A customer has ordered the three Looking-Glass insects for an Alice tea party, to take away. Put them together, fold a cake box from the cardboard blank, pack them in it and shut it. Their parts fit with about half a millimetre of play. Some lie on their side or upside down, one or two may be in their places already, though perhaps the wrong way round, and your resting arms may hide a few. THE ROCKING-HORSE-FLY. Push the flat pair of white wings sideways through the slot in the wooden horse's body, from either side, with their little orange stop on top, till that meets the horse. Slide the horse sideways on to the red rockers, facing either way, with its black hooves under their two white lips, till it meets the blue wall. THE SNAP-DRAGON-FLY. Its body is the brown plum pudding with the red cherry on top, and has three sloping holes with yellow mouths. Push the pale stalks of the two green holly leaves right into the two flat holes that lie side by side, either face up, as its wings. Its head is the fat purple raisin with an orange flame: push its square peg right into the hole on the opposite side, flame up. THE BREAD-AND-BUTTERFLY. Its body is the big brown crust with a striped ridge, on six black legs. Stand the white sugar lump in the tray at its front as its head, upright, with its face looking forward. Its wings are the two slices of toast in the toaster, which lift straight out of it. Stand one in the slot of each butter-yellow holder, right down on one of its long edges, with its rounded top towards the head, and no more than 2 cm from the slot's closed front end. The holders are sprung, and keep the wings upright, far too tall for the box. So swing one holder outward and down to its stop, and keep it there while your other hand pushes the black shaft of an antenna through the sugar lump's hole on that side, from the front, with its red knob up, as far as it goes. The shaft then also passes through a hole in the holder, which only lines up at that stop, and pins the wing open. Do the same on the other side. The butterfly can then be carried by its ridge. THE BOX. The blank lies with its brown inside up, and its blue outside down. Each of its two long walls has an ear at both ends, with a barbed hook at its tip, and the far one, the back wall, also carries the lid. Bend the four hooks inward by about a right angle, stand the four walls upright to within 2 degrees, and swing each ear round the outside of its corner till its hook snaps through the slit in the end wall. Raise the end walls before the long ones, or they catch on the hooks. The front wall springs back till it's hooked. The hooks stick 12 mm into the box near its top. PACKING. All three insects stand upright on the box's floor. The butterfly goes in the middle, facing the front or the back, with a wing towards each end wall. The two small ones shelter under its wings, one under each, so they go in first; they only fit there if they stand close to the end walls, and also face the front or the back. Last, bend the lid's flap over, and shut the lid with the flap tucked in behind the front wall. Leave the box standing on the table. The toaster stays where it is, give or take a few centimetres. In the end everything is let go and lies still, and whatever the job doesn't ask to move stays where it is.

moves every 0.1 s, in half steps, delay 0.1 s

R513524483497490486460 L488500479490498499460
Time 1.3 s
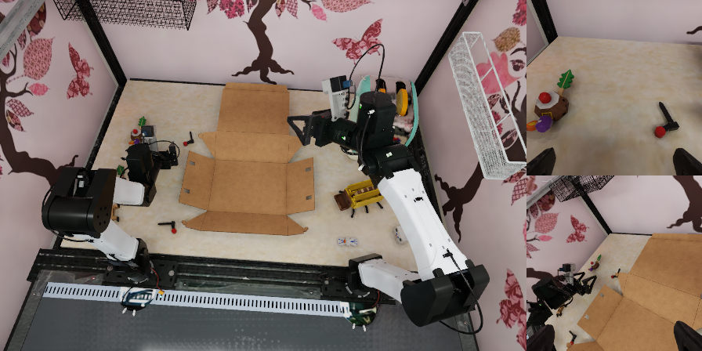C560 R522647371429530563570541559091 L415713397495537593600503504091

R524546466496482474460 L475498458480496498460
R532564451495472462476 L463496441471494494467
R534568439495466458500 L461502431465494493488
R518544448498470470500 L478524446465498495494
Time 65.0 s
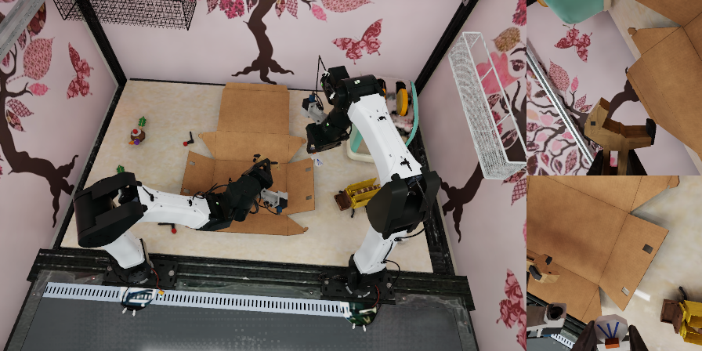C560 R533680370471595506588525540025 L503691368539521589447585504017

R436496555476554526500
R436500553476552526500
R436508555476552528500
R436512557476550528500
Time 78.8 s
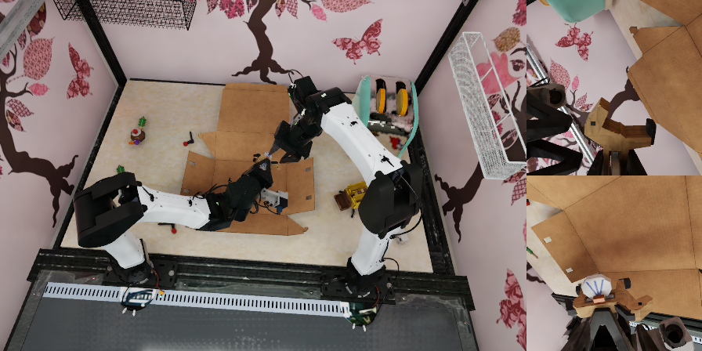C560 R508685366449586499582547467036 L503691368539520590447585504017

R502482526510502505500 L502504498
R502484526510502505500 L502504498
R502484526510502503500 L502504498
R502484526510502503500 L502504498
R502484526510502505500 L502504498
R512468525510502503500 L502504498
R520454525510502503500
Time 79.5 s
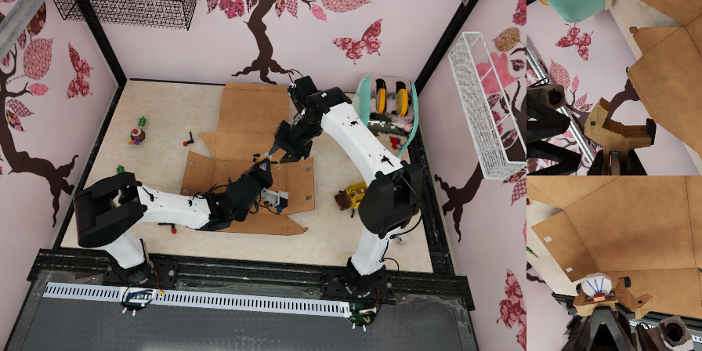C560 R508685366449586498582547467036 L503691368539520590447585504017

R530442524510502503500
R538444519510502501500
R557450508512502495523
R572452499517504491523
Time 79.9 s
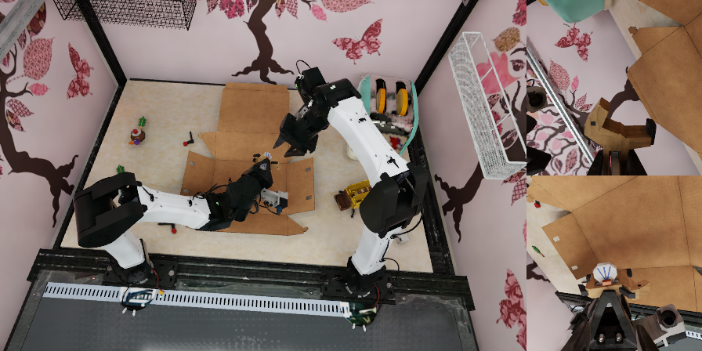C560 R512678367449586501581548468041 L503691368539521590447585504017

R586448494521504486512
R568456499521504488500
R572478499521502484500 L492500507499498490500
R578496500523502480500 L485500513500498480500
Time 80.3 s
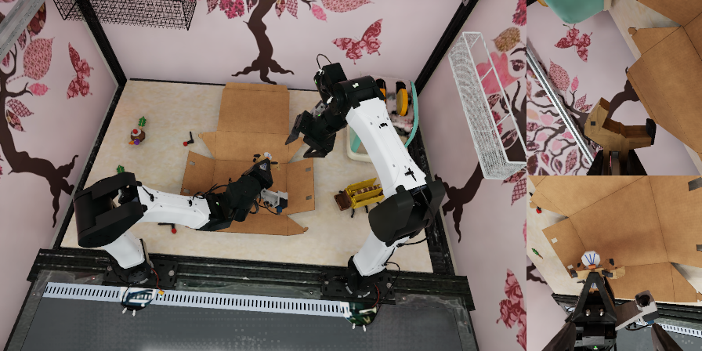C560 R522671364452588507583547470058 L503691368539521590447585504017

R596504499524504476500 L477498520500496470500
R581502504523504480500 L481494517500496472500
R581504506524504478500 L487486517502498468500
R583514506524504478500 L489486517501498464500
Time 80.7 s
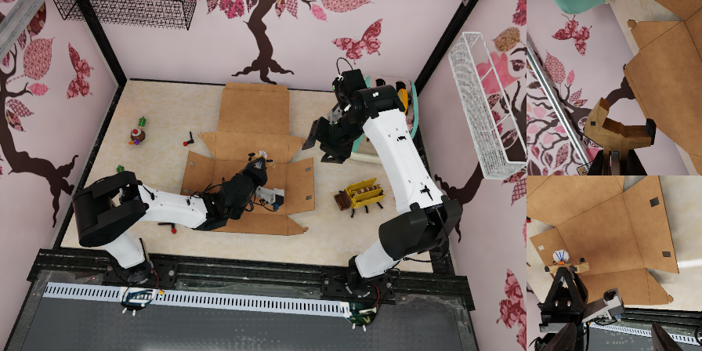C560 R533671360460591514586542472058 L500692370539519590454589502017

R595520505528504476500 L482490521501498460500
R577510514527504480500 L487492517502498468500
R576508518529502480500 L487494517501500466500
R580514518530502478500 L489494515501500464500
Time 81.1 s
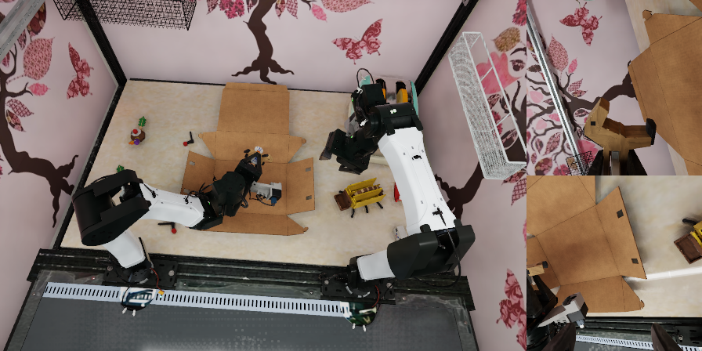C560 R544674355468592521589537473058 L497691373540513591467595501017

R593524513530504476500 L483496519499498462500
R577514516528502478500 L487496515500500468500
R576510520528500478500 L487492515501500466500
R580516520528500478500 L485492517501500464500
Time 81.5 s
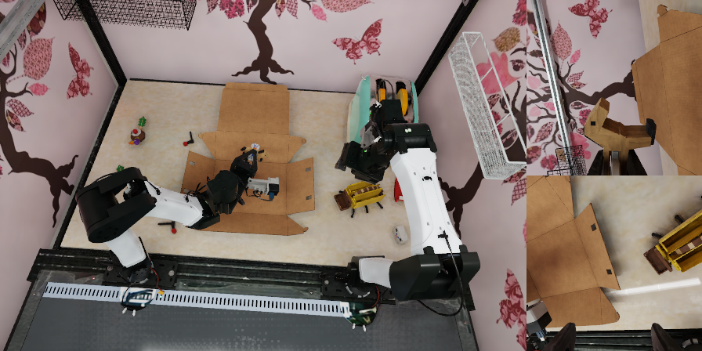C560 R555678352477593529592531475058 L494691376540508591481598500017

R593526515530502476500 L481496519501498462500
R575516516526502478500 L485496515500500468500
R574512518528500478500 L492494507500500478500
R580516520528500476500 L498492500501502486500
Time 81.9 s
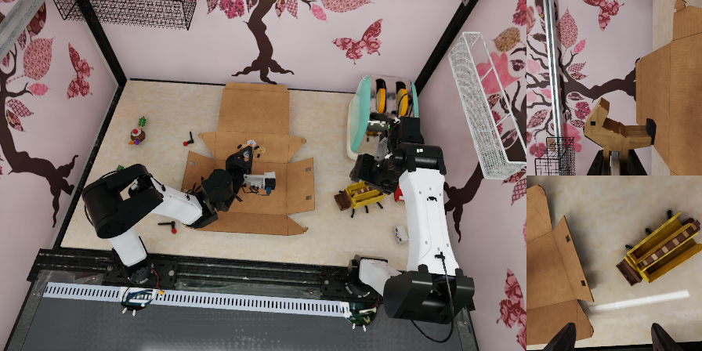C560 R566684349484592537594526476058 L491691379539503592495600499017

R593528513528502476500 L500496500501502490500
R575516516526500478500 L500498500501502492500
R572514519528496478500 L500500500502500494500
R576516520528494478500
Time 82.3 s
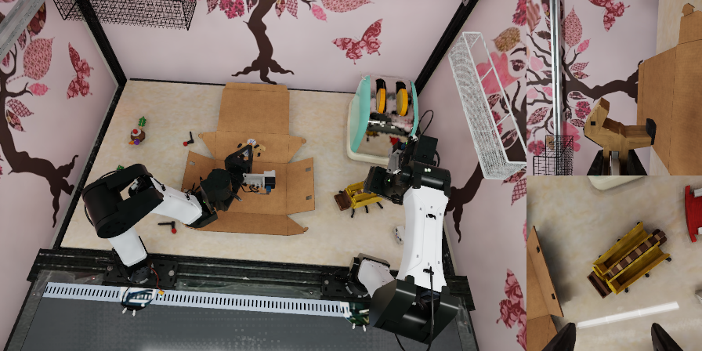C560 R577690346493590544595520475058 L492690379540501592498600500017

R587526513530496476500 L498504500
R572514519526496478500 L498506500
R568514519526494478500 L498506500
R572516521528494476500 L498506500
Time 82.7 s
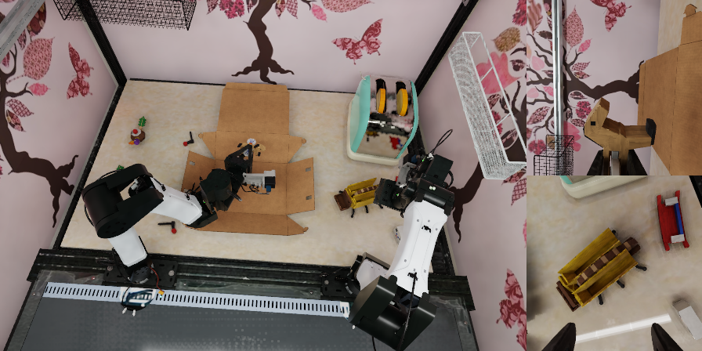C560 R586697343500586550596515475058 L492690379540500592499600500017

R585530512528496476500 L498506500
R571518515526496476500 L498506500
R568518519526492476500 L498506500
R570522519528492474500 L498506500
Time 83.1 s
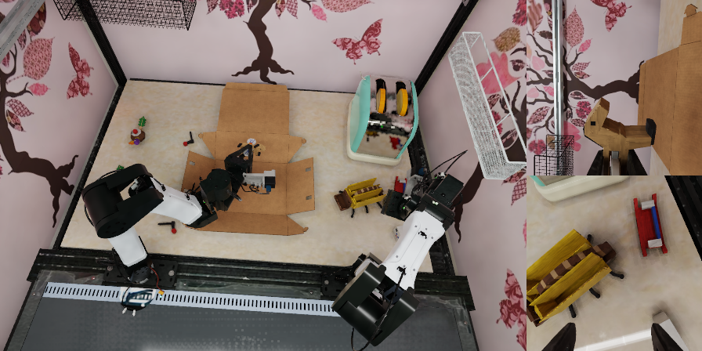C560 R595705341505583556596511474058 L492690379540500592499600500017

R577536512526496474500 L498506500
R567524515522496476500 L498506500
R562522525522494476500 L498504500
R560520530522494478500
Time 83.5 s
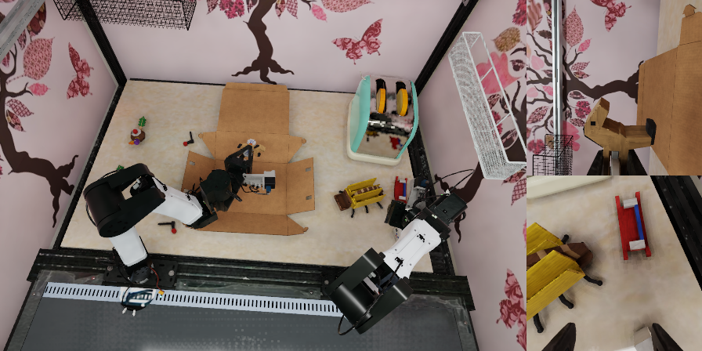C560 R601713340509579561597507475058 L491690379540500592500600500017

R560526526521498480500
R550508522519498481500
R544498531517498481500
R541496533515498483500
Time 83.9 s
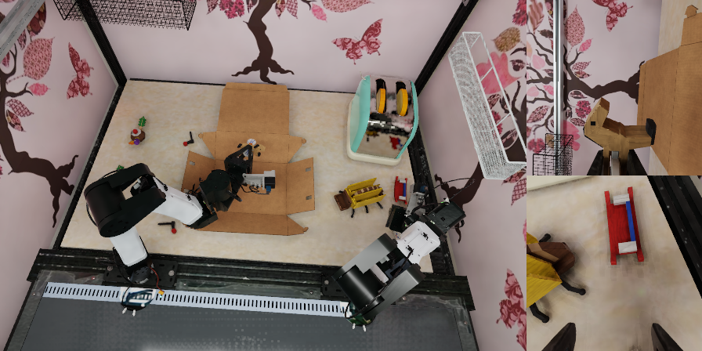C560 R605720341511576564597505477058 L491690379540500592501600500017

R536504531511500487500
R530502526511500489500
R528496524511502491500
R528496524509502491500
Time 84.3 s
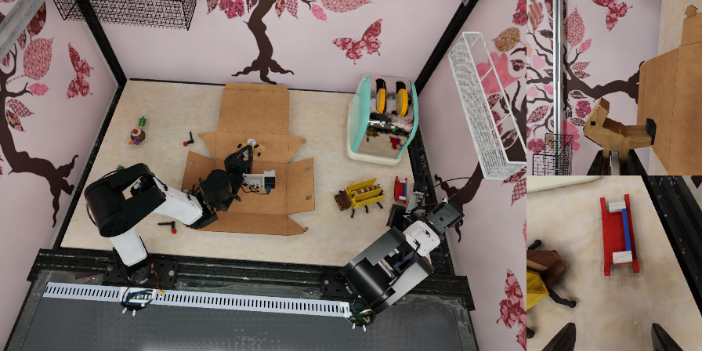C560 R607723343513574566598503478058 L491690379540500592501600500017

R526500524508502493500
R522504524508502493500
R524504522508504493500
R526502520508506493500
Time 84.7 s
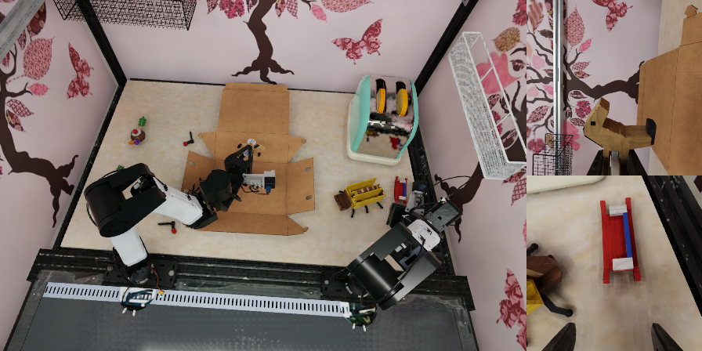C560 R607724345512573567598502480058 L491690379540500592501600500017

R527496516506506494500
R527492514506506494500
R525490510506506494500
R523490510506506494500
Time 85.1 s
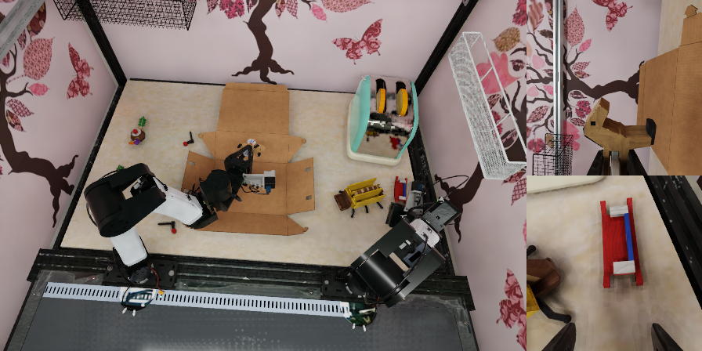C560 R608725346512573567598502480058 L491690379540500592501600500017

R523492510506506494500
R523492508506506494500
R523492508504504494500
R523492508504504494500
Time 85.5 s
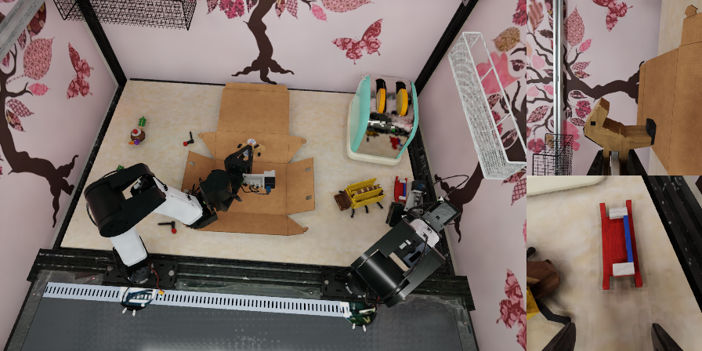C560 R608725346513572568598502479058 L491690379540500592501600500017

R523492508504504494500
R523492508504504494500
R523492508504504494500
R523492508504504494500
R521492508504504496500
R519490507504504496500
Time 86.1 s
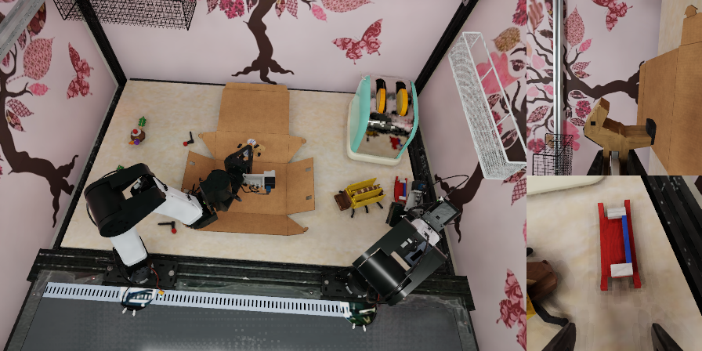C560 R608726347513572568598502479058 L491690379540500592501600500017

R514488505504504496500
R512488505
R512490503
R510490503
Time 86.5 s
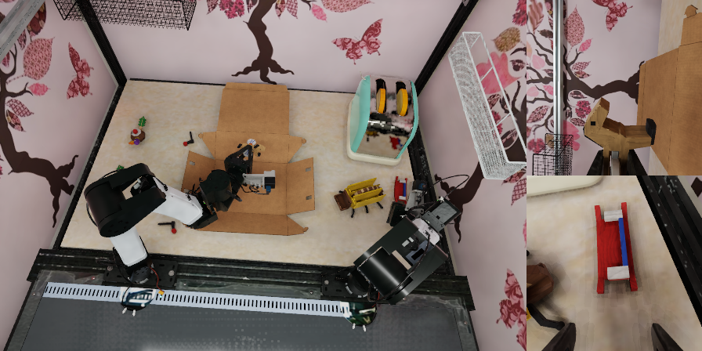C560 R609726347514572568598501478058 L491690379540500592501600500017

R510490503
R510490503
R510490503
R510490503
R510490503
R510490503
R508490503
R508492503
R506492504
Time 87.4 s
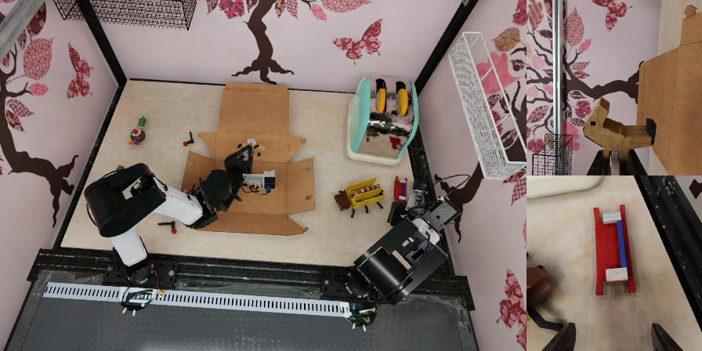C560 R610725347515572568598501478058 L491690379540500592500600500017

R504494502
R504494502
R504494502
R504494502
R504494502
R504494502
R504494502
R502496502
hold
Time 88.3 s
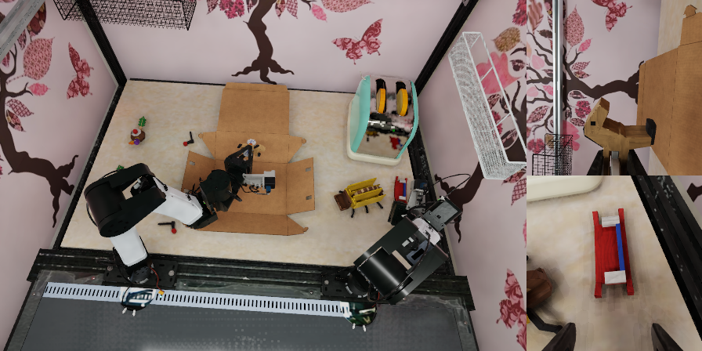C560 R610725347515571569598500478058 L491690379540500592500600500017

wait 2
R503502508
R505506514
R507510516
R505510512
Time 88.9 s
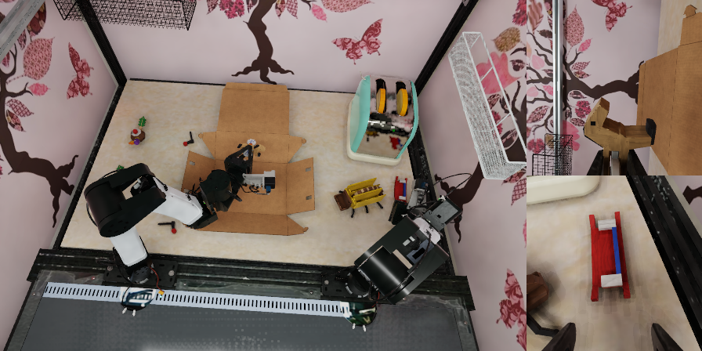C560 R611725348516571569597500477058 L491690379540500592500600500017

R503510514
R503508516502500500500
R503512518
R503512518
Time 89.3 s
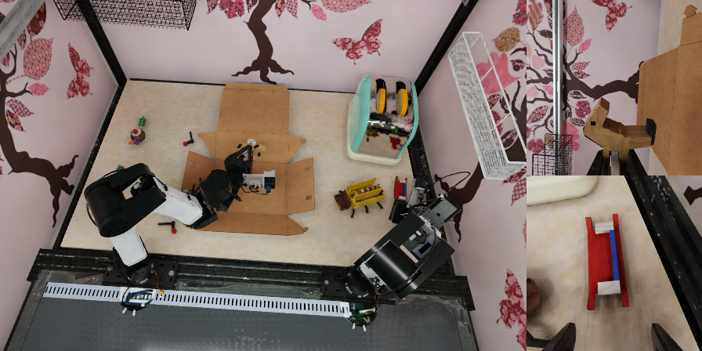C560 R612726350517571569597500476058 L491690379540500592500600500017

R501508512
R501504508
R498502506
R498504504
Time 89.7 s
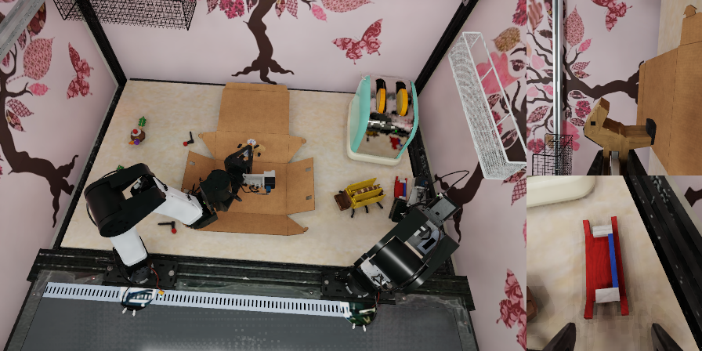C560 R613727351517570569597500476058 L491690379540500592500600500017

R496506504
R494506502
R494506502
R494506502
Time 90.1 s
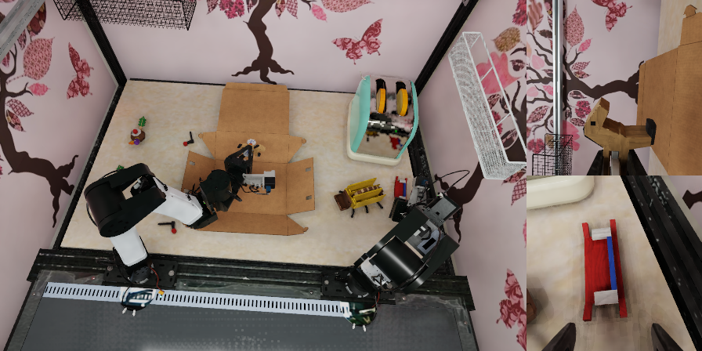C560 R613726351518570569597500476058 L491690379540500592500600500017

R494506502
R494506502
R494506502
R494508502
R496506500
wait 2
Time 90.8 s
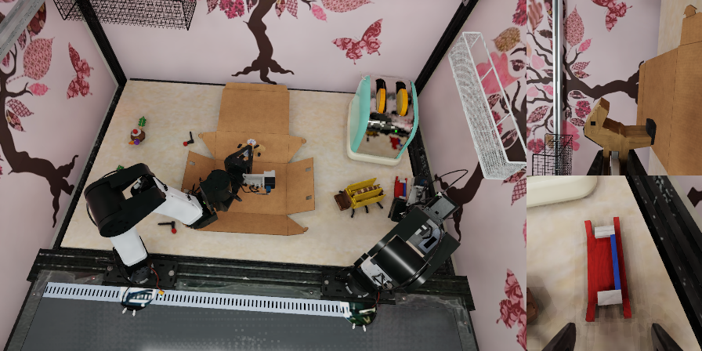C560 R612727352517570569597500477058 L491690379540500592500600500017

hold
R500506506
R503510510
R503514512
R505512514
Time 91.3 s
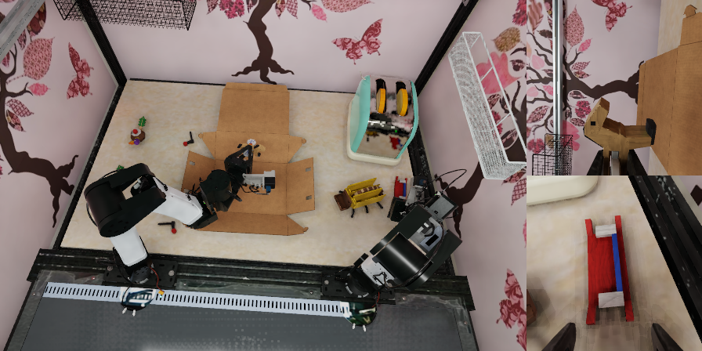C560 R612729352516571569597501477058 L491690379540500592500600500017

R507508516
R507508516
R509504513
R507500510
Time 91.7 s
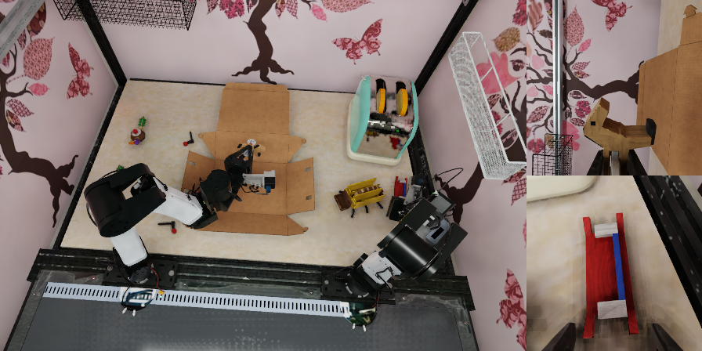C560 R612731354515571568597501477058 L491690379540500592500600500017

R506498506
R504498502
hold
R500500500500502500495
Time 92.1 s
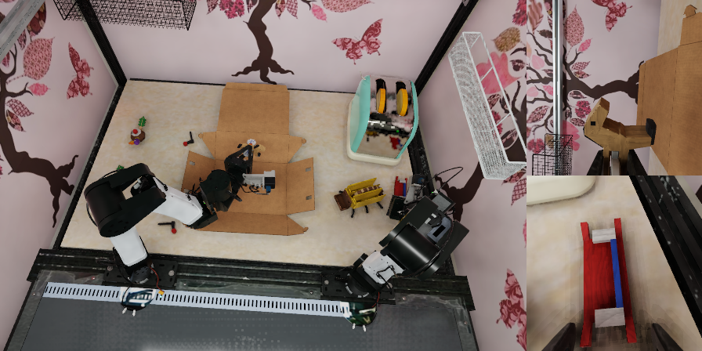C560 R613731355516571569597500477058 L491690379540500592500600500017

R500500500500502500495
R500500500500500500492
R500500500500500500492
R500500500500500500492
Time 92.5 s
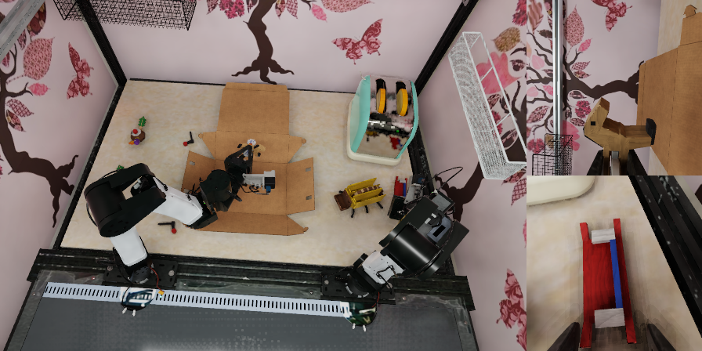C560 R613731355517571569597500476050 L491690379540500592500600500017

R500500500500500500492
R500500500500500500492
R500500500500500500492
R500500500500500500492
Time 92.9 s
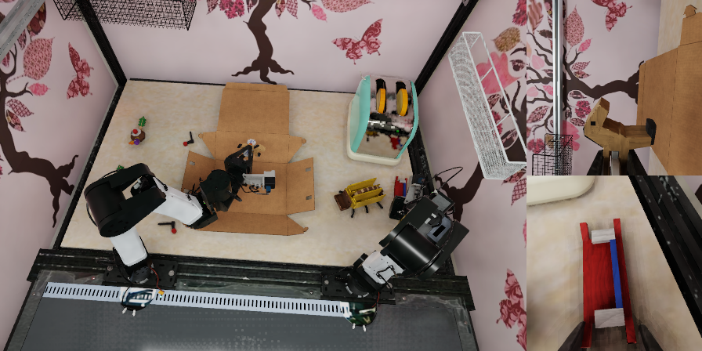C560 R613731355517571569597500476038 L491690379540500592500600500017

R500500500500500498492
R500500500500500498495
R500500500500500500495
R500500500500500500506
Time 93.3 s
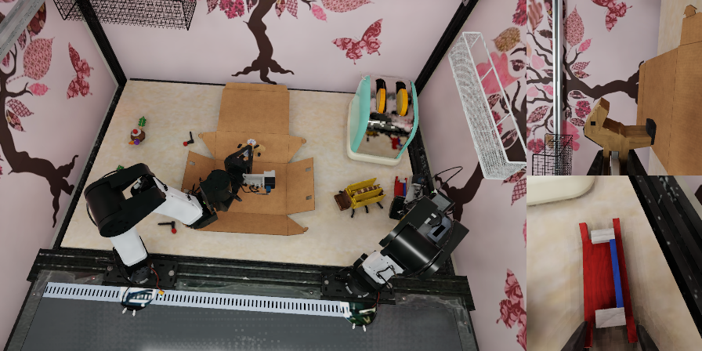C560 R613731355517571569597500476036 L491690379540500592500600500017

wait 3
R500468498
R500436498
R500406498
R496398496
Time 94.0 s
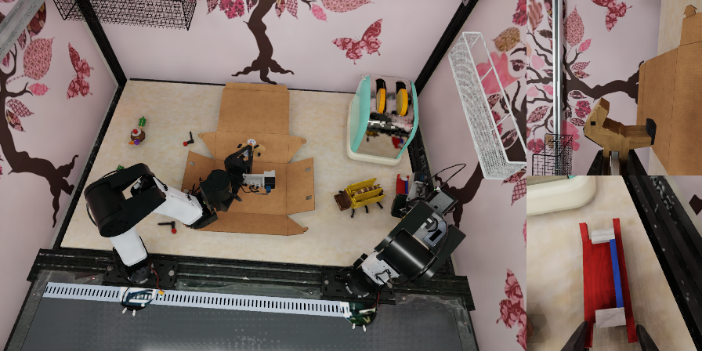C560 R614724356518569570597499476036 L491690379540500592500600500017

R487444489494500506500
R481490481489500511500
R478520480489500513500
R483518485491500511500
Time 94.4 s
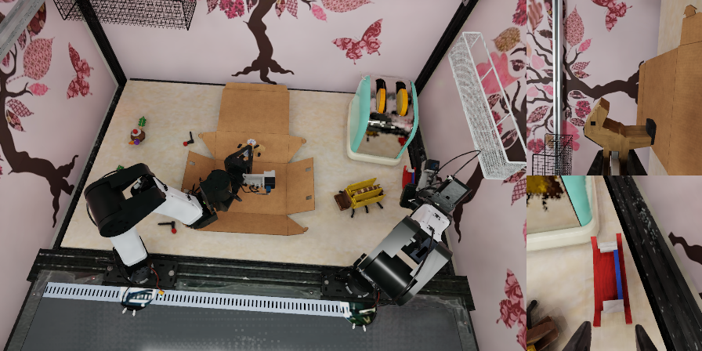C560 R615713357519568571597497476033 L491690379540500592500600500017

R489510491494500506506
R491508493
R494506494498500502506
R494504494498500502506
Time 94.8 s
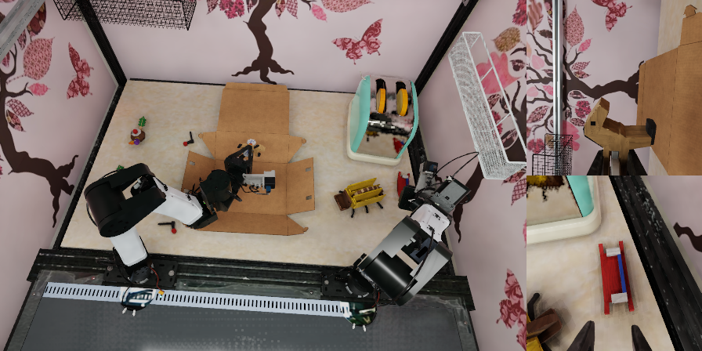C560 R614714356518570569597499476029 L491690379540500592500600500017

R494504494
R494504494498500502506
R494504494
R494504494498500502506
